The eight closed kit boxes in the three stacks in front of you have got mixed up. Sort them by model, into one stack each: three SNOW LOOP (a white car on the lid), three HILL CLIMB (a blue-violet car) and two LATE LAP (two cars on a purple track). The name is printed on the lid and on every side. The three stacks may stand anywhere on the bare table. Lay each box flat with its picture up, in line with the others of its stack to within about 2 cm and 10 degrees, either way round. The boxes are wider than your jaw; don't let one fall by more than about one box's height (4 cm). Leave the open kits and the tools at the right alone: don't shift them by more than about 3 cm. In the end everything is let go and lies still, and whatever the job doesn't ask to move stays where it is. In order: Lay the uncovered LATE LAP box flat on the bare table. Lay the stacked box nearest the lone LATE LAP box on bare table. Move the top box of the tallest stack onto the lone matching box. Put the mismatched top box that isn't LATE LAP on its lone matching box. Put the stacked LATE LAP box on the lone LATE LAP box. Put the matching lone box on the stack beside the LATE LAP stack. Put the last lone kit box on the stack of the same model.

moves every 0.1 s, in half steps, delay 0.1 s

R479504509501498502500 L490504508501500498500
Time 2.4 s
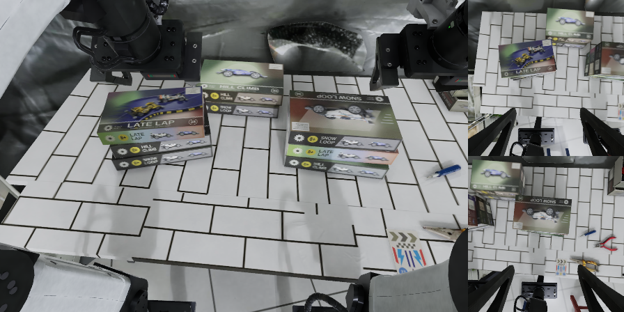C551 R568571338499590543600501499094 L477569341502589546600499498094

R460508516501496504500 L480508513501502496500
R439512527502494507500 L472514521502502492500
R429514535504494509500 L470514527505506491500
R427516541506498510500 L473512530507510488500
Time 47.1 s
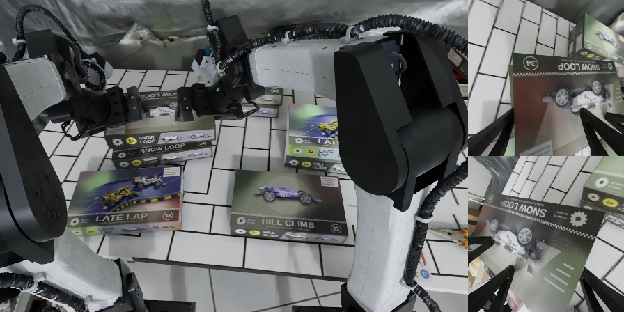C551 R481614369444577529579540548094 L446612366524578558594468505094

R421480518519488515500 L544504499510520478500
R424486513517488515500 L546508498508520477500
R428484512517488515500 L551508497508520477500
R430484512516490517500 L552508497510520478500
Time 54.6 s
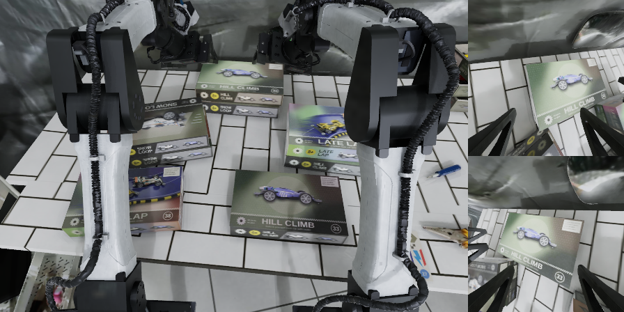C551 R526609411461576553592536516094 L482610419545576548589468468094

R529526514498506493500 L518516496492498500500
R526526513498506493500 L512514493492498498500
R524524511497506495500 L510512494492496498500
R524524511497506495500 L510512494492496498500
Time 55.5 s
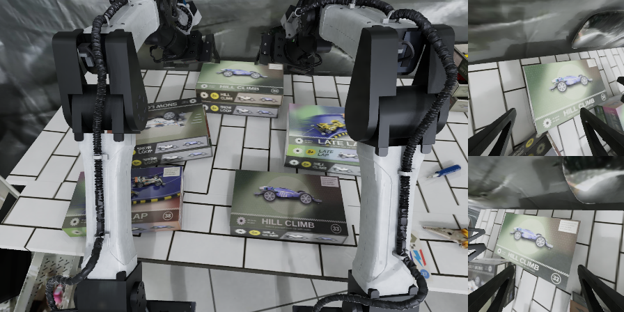C551 R528610412461576553592536515094 L483611419545576547589468468094

R520516510500504494500 L510512494494498498500
R520518510500504494500 L510512494494498498500
R518516509500506494500 L510512494494498498500
R516516509500506494500 L510512494494498498500
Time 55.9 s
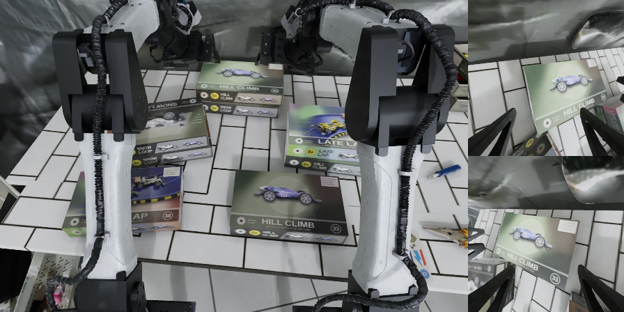C551 R528610412462576553592536516094 L483611419545576547589468468094

R518516509500506494500 L510512494494498498500
R518516509500506494500 L510512494494498498500
R516516509500506494500 L507512496494498500500
R516516509500506494500 L501512496
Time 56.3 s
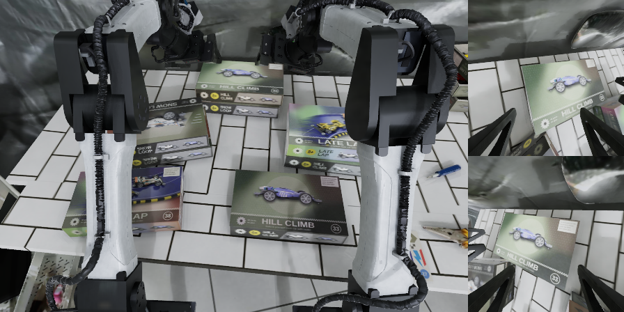C551 R528610412462576553592536516094 L485611419545576546589467468094

R518516509500506494500 L499510498
R516516509500506494500 L496504499
R518516509500506494500
R518516509500506494500
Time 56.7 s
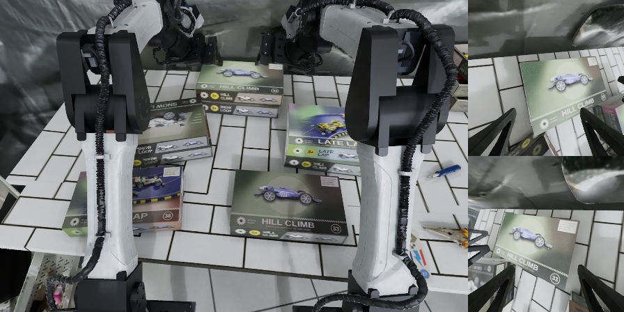C551 R528610412462576553592536516094 L485613418545577545589466469094

R518516509500506494500
R516516509500506494500
R516516509500506494500 L498496501
R518542509500506494500 L499522502
R518566509499506496500 L501548502
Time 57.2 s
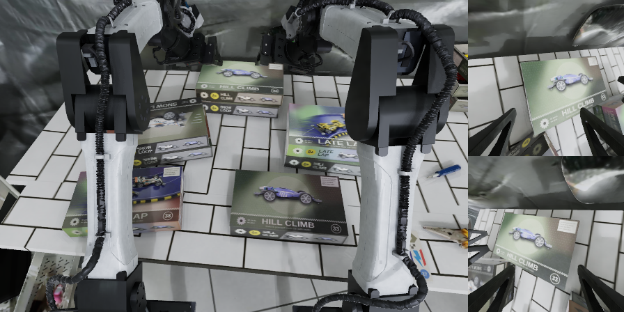C551 R528610412462576553592536516094 L484613418544578545589466470094

R514594510499506496500 L503576503
R511610511499506496500 L507584506
R504594516503504495500 L513564512511500499500
R497570518507504496500 L521548516513500499500
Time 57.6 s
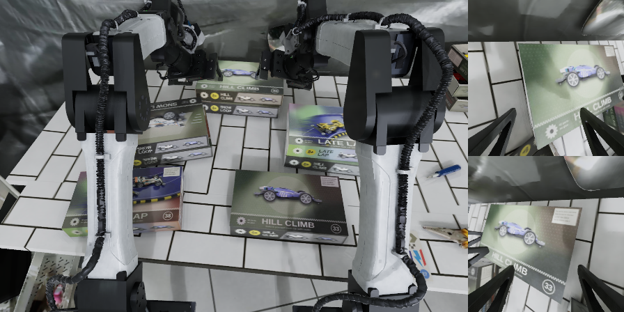C551 R528624411462578549592536514094 L485626416545580541589465472094

R486538521509504496500 L527526515513500499500
R480526520507506496500 L532526504506500502500
R468522512505502497500 L541522494501504502500
R455516507502498499500 L550520484498506499500
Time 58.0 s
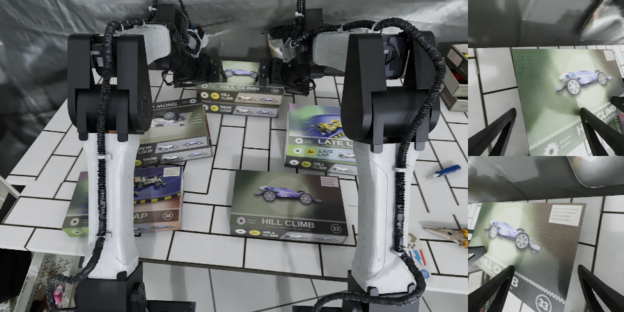C551 R527626413462576552592536515094 L488626419547575546588464469094

R446508500503494503500 L554512477497512497500
R440498499504490507500 L559506472494516492500
R433492496504486509500 L566498468494518490500
R425484492505482514500 L574492464493522486500
R424462496507482512500 L575470468497522487500
R424440498509482513500 L574448470499522487500
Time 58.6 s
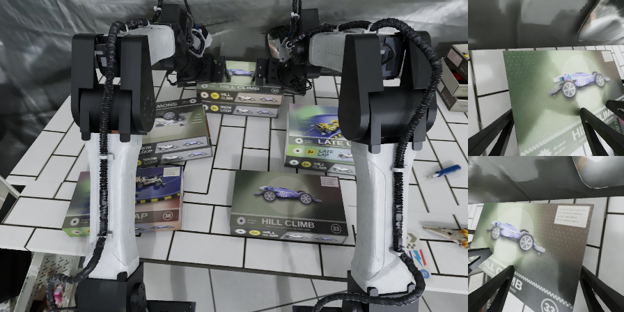C551 R526626413462576552592536515094 L490625419546576546588465469095

R424412498509482513500 L574420470499522487500
R425388501511482513500 L573396474502522486500
R424402498511482513500 L573410474502522486500
R425430492509482513500 L574438470500524485500
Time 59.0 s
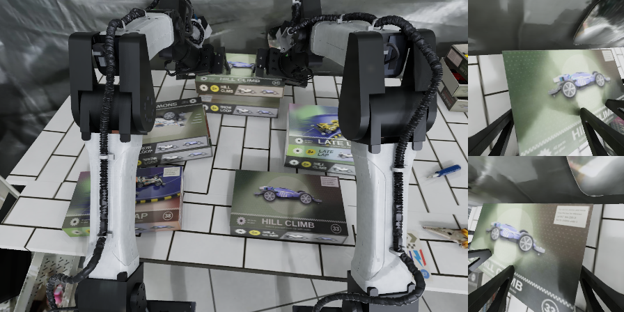C551 R526616415462576553592536515094 L489616420545575548589466470095

R425460486507482512500 L574468464496524484500
R426466484507482512500 L576474464498524485500
R426462489509482513500 L576470473502524484500
R426462491509482513500 L575470475504524485500
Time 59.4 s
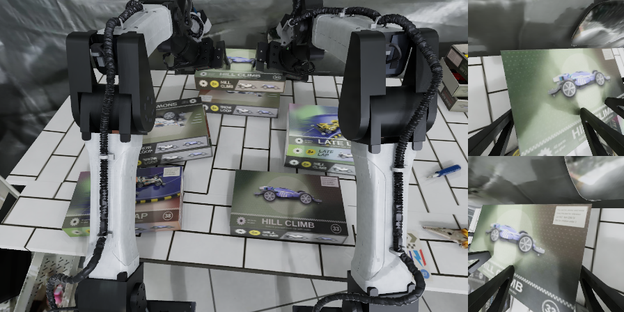C551 R526616414462576552592536515094 L489616419545577545589465471095

R426462491509482513500 L575470475504524485500
R425462492509482513500 L575468475504524485500
R428442483511482513500 L577448467504524485500
R431422473511482513500 L580428457505524483500
R437402456511484513500 L582408441505524483500
R443380441513484514500 L584388427507524483500
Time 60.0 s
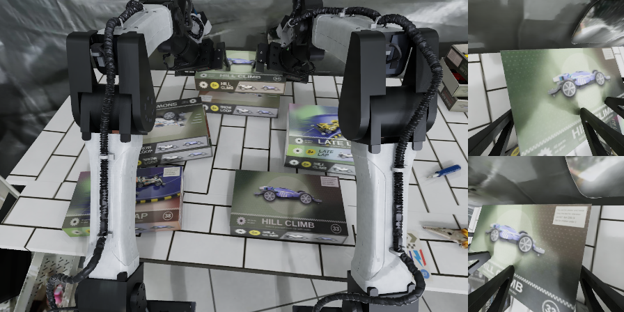C551 R526616412462578550592536514094 L490616417545578543589464472095

R442382447515484514500 L582388433511524482500
R447394436517484515500 L586398419511524482500
R452418423515484514500 L587422407509524484500
R458436408512484516500 L590440394507524483500
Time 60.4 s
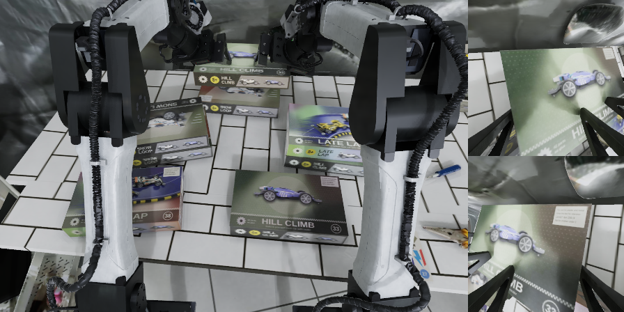C551 R527608403463579550593535513094 L491608408545579542589464471095

R463430415517486515500 L591434398513524483500
R464420424523486516500 L589424406520524480500
R465418429526484517500 L588418412524522481500
R467422429528484518500 L586422411524522481500
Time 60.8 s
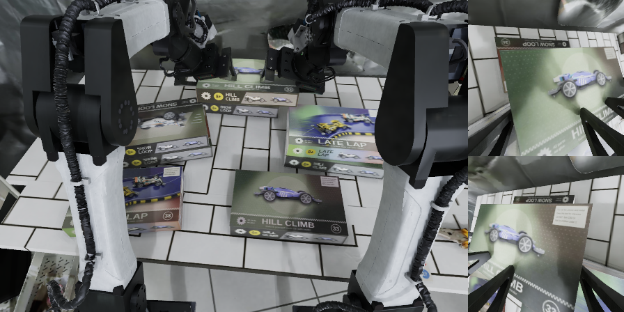C551 R531607388464581547593536510094 L494608393545581538589464471095

R467428429526484517500 L584428411522522481500
R467434429526484517500 L580434410520522480500
R467436429524482517500 L578438409520520480500
R468440427524482517500 L576442409518520480500
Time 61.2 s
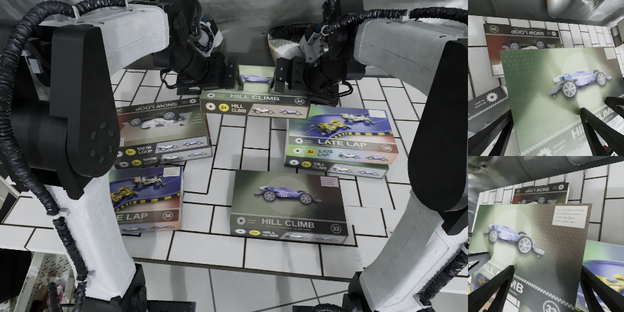C551 R534605374465580548593535509094 L498605380546580539588464470095

R470442428524482517500 L574442408518520480500
R469448423524482517500 L574446408518522480500
R471452422523482516500 L572450408516522479500
R472456420520480518500 L571454405516520479500
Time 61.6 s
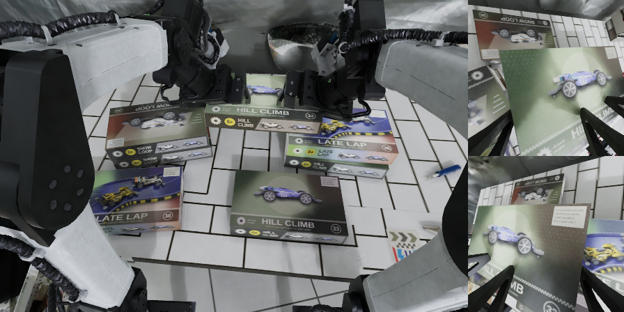C551 R538603362466579551593535508094 L502603367546580540588465469095

R472460420518480517500 L570456407516520479500
R471466416516480519500 L569458405514520479500
R469470413514480518500 L567462406514520479500
R470474411514480518500 L565464405514520479500
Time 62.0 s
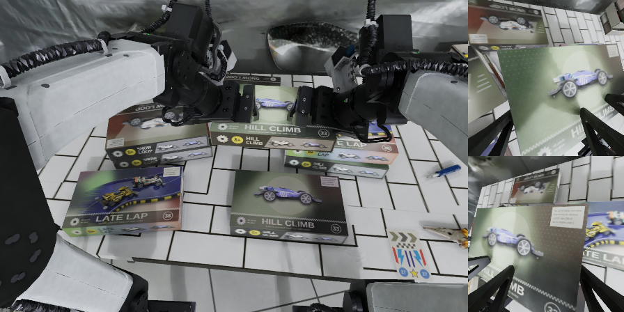C551 R542602349468578554594534507094 L505602354546579541588466467095

R470478409511478520500 L564464407514520477500
R470482409511478520500 L564466409514520477500
R470486409509478519500 L563468411513520476500
R468502411509478519500 L561480417513518476500
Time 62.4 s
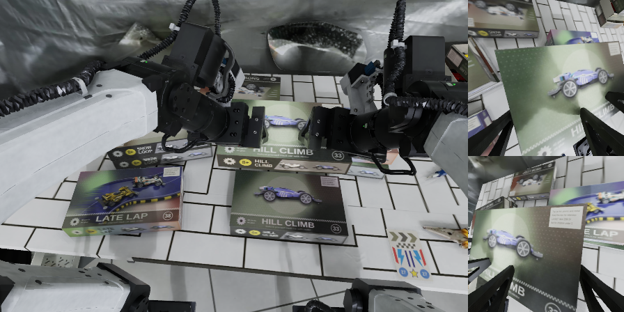C551 R545602336469577555594533507094 L509603341547578541587466466095

R467516415507478520500 L560490423513518476500
R464530426506478522500 L557502434513516476500
R460532440506478522500 L553502450513516474500
R455516461509478521500 L549486472515514473500
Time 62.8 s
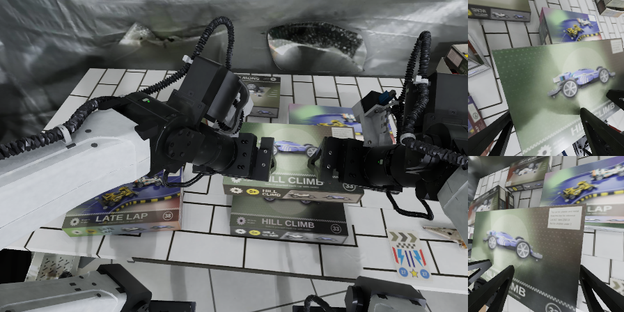C551 R548608325469578555594534505094 L511609329546580539587466465095

R454512469509478519500 L550478482516514471500
R457508474509478519500 L551474487518514472500
R457506476509480521500 L550470491518514472500
R454508477508480523500 L550470493520514472500
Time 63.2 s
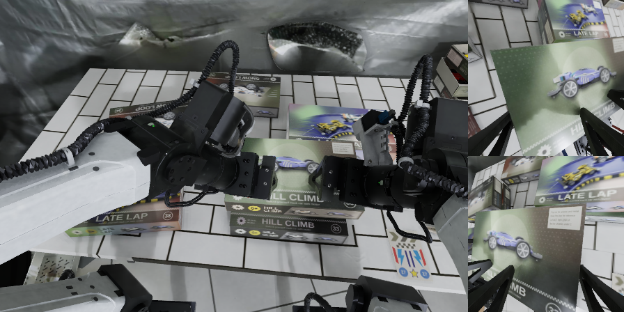C551 R548612322469578555594533506094 L512614326546580538587466465095

R453508481508480523500 L549468496520514472500
R453506483508480523500 L548468498520514472500
R454504488511480522500 L549466503520514470500
R455500490513480522500 L548464505520512470500
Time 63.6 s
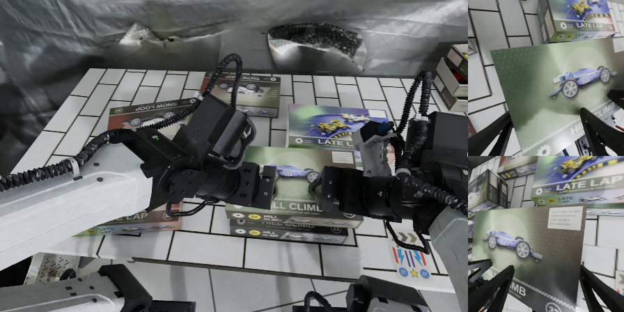C551 R549616320469579553594533506094 L512617324546581537587467464095

R455498492513480522500 L548462507520512470500
R453498496513480522500 L548460507520512470500
R453498498513480522500 L547462509520512470500
R455494498513482522500 L550458507520514470500
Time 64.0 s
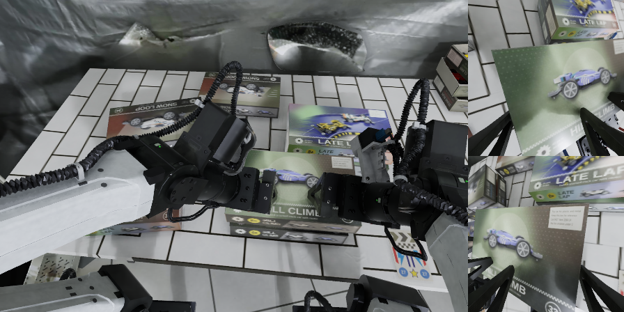C551 R548618319468579553594534506094 L512619324546580538588467465095

R457490499513482520500 L550454507518514470500
R456484501513482520500 L552448508518514470500
R456484501513482520500 L550448505518514470500
R457486499513482520500 L550450505518514470500
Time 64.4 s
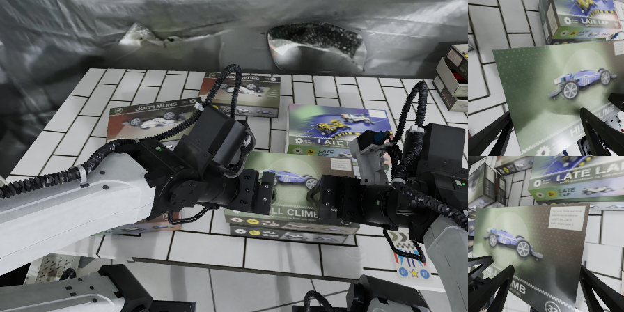C551 R548619319468578553594534506094 L512620324546580539588467465095

R457486499513482520500 L550450505518516470500
R457486499513482520500 L551450503518516470500
R457486499513482520500 L551450503518516470500
R461496506511480520500 L556458509518512470500
R464504511511478522500 L559464512518510470500
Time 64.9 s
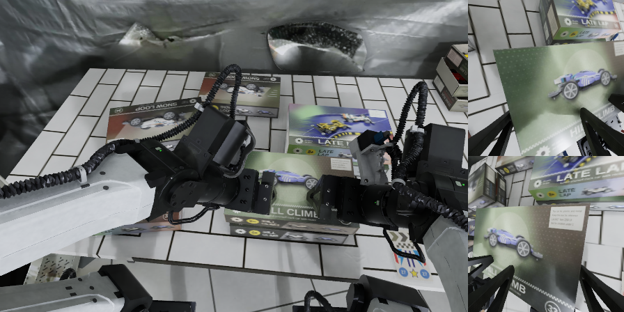C551 R548619319468578553594534507094 L512620324546580540588467465095

R464502511513478522500 L559464512517510469500
R461504508511478522500 L556468509516510471500
R459504506511478520500 L554468508516512471500
R458504503511480520500 L554468506516514471500
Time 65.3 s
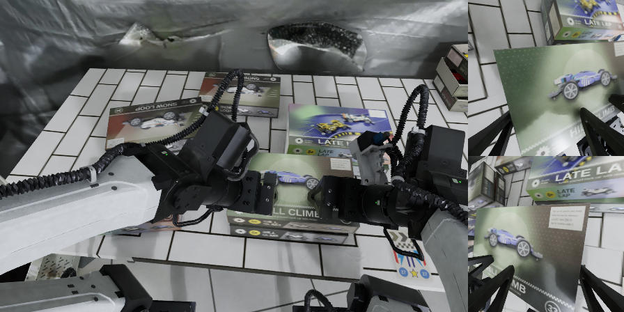C551 R549621320467578553594534509094 L513622325545579541589467467095

R459506499511482522500 L552470506514514471500
R457506497511482522500 L553470504514514471500
R457500497509482521500 L551466503514516471500
R457498499509482521500 L551468501514516473500
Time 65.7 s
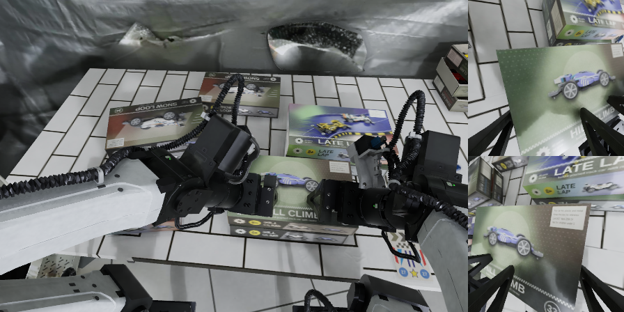C551 R549624320466578553594534509094 L513624325545579542589467468095

R457498499509484521500 L550470499514516473500
R457496499509484521500 L550470499514516473500
R457494499511484522500 L550468499513516474500
R457490499511484522500 L551466497511518474500
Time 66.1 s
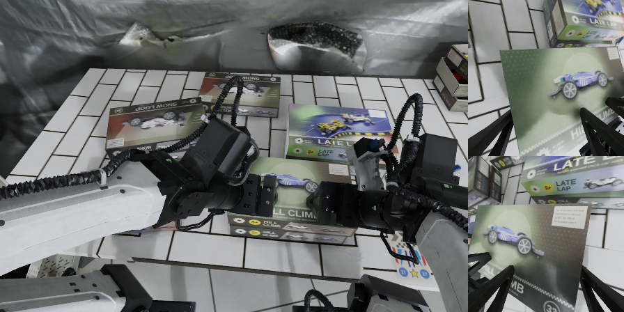C551 R549625320466578552593534509094 L513625326545579542589466468095

R457490499511484522500 L549464496511518474500
R457488499511484522500 L549464496511518474500
R457488499511484522500 L549464496511518474500
R457488499511484522500 L549464496511518474500
R457488499511484522500 L549464496511518474500
R472488505511488513500 L531474500511512482500
R487488509511494507500 L514484504508504492500
R503482505510496503500 L494482500509500496500
R520474503511496499500 L473480499508498500500
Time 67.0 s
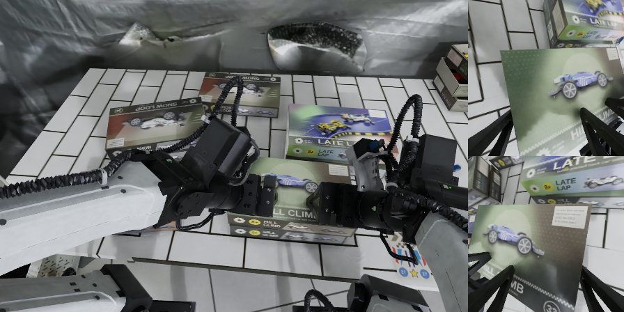C551 R549625320466578552593534509094 L513625326545579542589467468095

R523446498509496498500 L466450495508498500500
R521424491505494497500 L463424492506498500500
R513418497502492501500 L481410503506500500500
R508426502497492503500 L500408516506502500500
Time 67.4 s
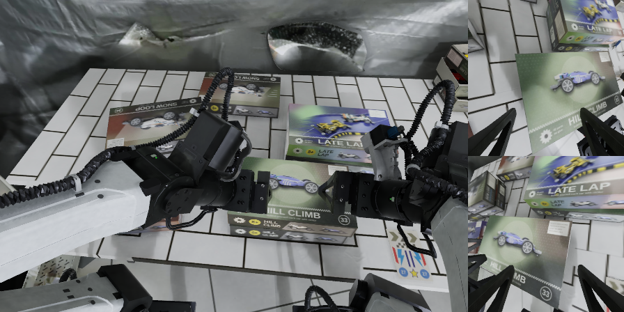C551 R555613322468575558594531511094 L510616326544578545589466470095

R518456519495494505500 L518438534504504501500
R528476534495494505500 L528466549501504502500
R541490548495496503500 L538484560501504502500
R545492557 L547482564504506499500
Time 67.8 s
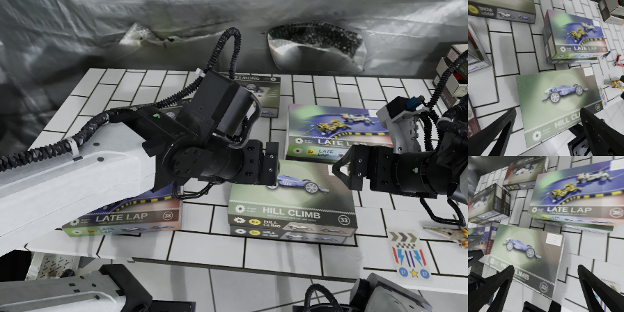C551 R560608328465577554593534511094 L514610333542580544591468472095

R549488565 L556474571509508496500
R554486570509498496500 L560468578512508493500
R557484575512500495500 L563466583515508490500
R558488578512500495500 L562468585515506490500
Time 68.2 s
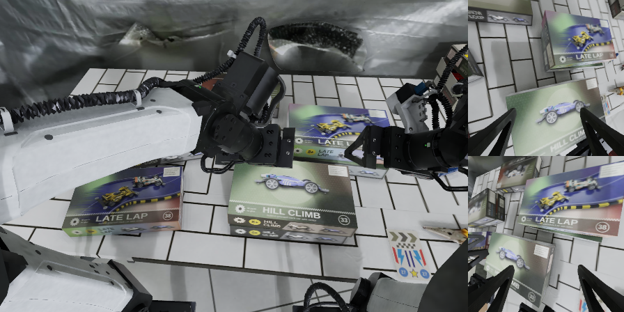C551 R568608338464578551593537510094 L522611343540582541591470472095

R558494578511500497500 L563470583515506490500
R558496578509500496500 L563474583513506489500
R554498570509498496500 L557476580513506489500
R549498565509498496500 L553478574513506489500
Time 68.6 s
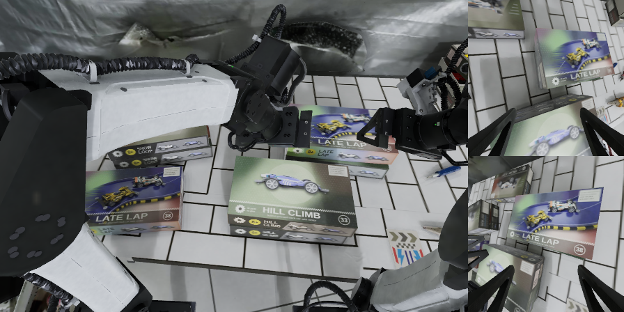C551 R576609349464578551593536510094 L531612354540582541591470472095

R534496544509498496500 L537476553513506489500
R529498537509500496500 L533476546513506491500
R526498534507500498500 L530476543513506491500
R525496531507500498500 L527476540513506491500
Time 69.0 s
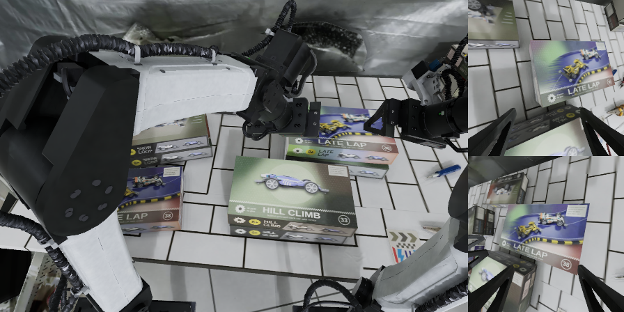C551 R581610355465578552593536510094 L535613360541581542591469471095

R523498531507500498500 L525478538513506491500
R520498526507500498500 L522478535512506493500
R520498524507500498500 L524476535513506491500
R519500522507500498500 L522476533513506491500
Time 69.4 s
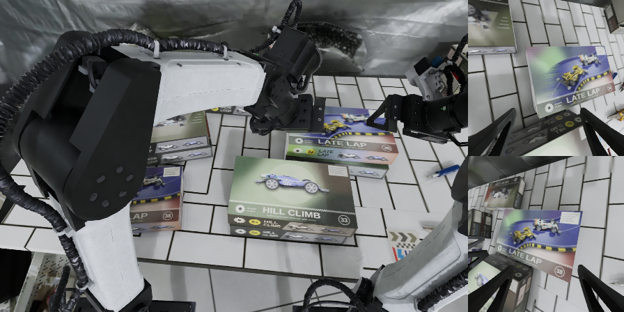C551 R583611359465578552593535510094 L538614363541581542591469471095

R517498521506500500500 L519478530510506492500
R517498521 L518476532510506492500
R517498521507498498500 L518476532510506492500
R517500521 L517480529510506492500
